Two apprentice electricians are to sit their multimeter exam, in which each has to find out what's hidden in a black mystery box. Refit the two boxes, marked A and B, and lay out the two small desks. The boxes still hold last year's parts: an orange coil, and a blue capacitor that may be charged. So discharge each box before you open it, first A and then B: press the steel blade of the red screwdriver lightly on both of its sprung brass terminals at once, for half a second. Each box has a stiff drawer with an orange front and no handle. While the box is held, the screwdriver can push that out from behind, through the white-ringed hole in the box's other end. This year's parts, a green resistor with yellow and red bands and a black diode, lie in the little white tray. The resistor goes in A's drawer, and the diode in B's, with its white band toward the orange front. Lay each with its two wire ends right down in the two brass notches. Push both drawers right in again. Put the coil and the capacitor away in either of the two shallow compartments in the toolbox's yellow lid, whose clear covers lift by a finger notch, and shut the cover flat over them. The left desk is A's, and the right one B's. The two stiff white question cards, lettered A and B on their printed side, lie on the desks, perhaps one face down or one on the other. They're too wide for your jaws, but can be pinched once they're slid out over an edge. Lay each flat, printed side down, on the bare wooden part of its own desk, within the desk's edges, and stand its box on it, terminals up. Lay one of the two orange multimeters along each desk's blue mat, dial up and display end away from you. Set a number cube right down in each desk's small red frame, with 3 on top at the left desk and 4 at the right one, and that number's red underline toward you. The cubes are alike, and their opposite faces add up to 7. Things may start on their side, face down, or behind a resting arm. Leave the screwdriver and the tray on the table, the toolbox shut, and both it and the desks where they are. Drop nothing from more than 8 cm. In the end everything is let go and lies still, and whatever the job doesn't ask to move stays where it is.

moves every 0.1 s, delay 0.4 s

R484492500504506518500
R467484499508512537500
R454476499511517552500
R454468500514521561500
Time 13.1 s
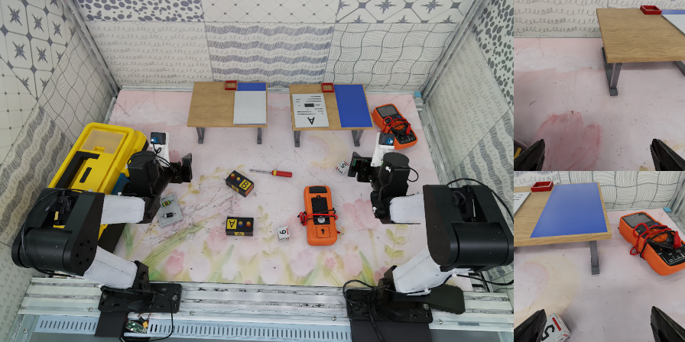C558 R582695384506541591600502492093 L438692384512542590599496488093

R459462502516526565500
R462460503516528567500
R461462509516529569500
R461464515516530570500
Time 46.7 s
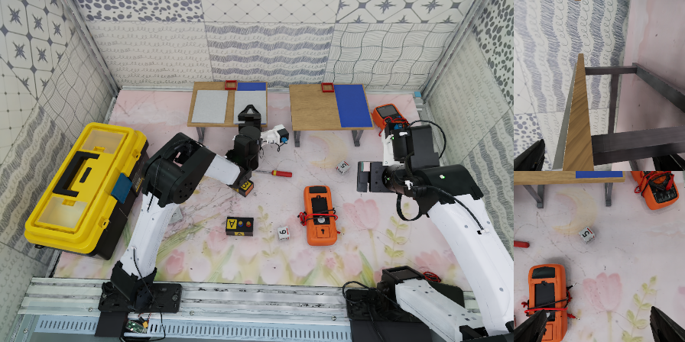C558 R572666349502582557600498498092 L495693421502514599501599486093

L504506496498500501460
L503505497499500501460
L501503499499500501469
L500501500500500500490
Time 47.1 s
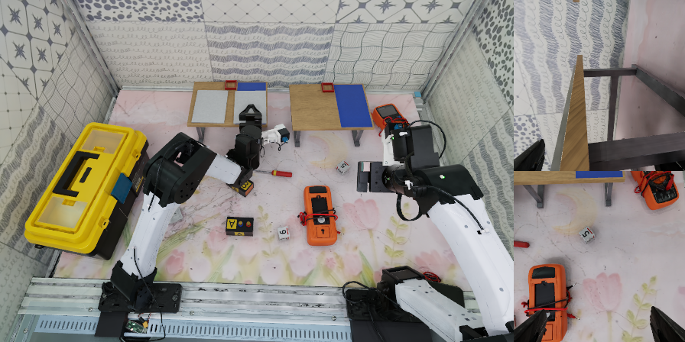C558 R572666349502582557600498498092 L495694421502515599500599485084

L501502499500501500494
L501504499
L501504499
L501504499
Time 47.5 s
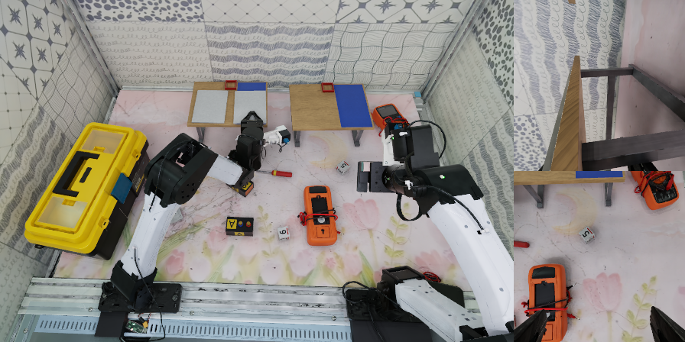C558 R572666349502582557600498498092 L495694421500515599500599485045

L501504499
L501504499
L501504493
L501505488
L501505483
L500505480497500502500
L500505478496499503500
L499505478496499504500
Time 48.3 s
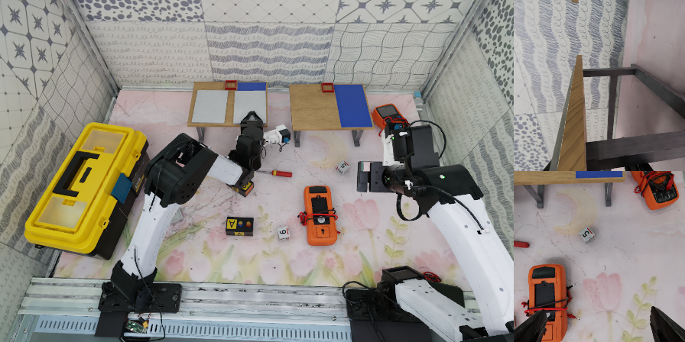C558 R572666349502582557600499498092 L495694420501514599501599486045

L498505478496498504500
L497505478496498504500
L496505483496498504500
L495506489496498504500
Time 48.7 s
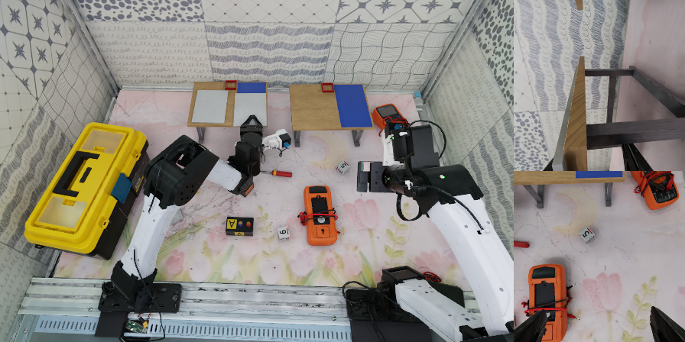C558 R572666349502582557600499498092 L496694415503513599503599487045

L494505493497497504500
L494505494497497504500
L494505494497497504500
L495505495496498504500
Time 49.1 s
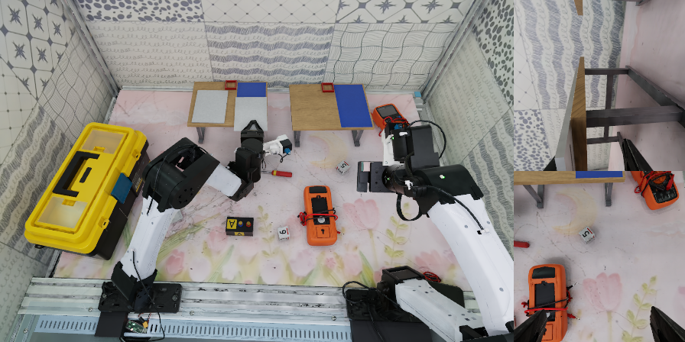C558 R572666349502582557600499498092 L497694411504513599503599487045

L495505495496498504500
L496505497497498503500
L496505498497498503500
L496505499498498503500
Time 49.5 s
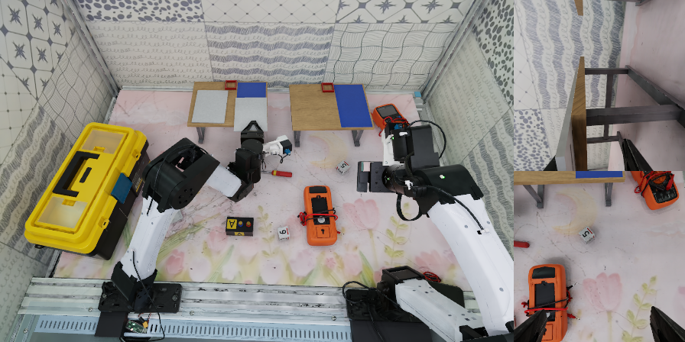C558 R572666349502582557600499498092 L496694411504513599502599487045

L496505499498499502500
L497505499
L497505499
L497505500
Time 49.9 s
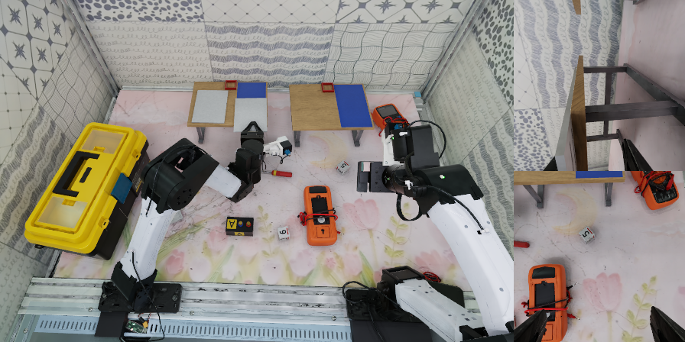C558 R572666349502582557600499498092 L496694410503514599501599486045

L497505500
L497497499499499502540
L497489498499499502540
L499477500501499499529
L502461503505499496508
L504460505507500494505
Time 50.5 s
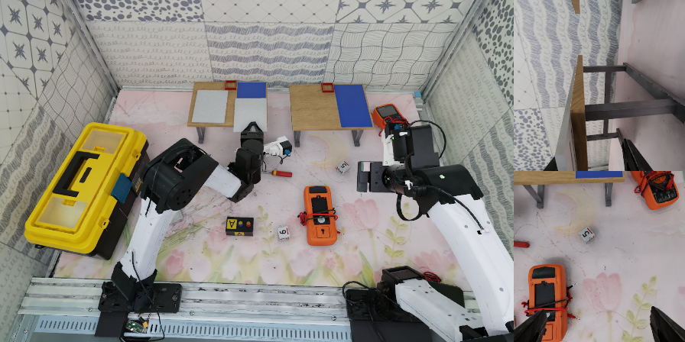C558 R572666349502582557600499498092 L495697409502519598497598481073

L506459506510500492500
L506461507511501491500
L506461508511501491500
L507461505516501490500
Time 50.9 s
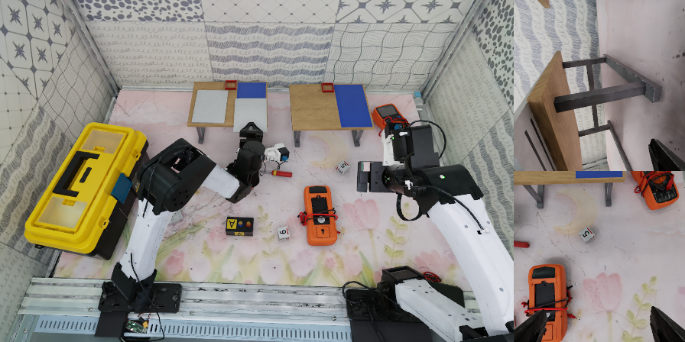C558 R572666349502582557600499498092 L494699407499525597491596475091

L509459502521501490500
L509462498524501491500
L509469495525501492500
L506477497520500493500
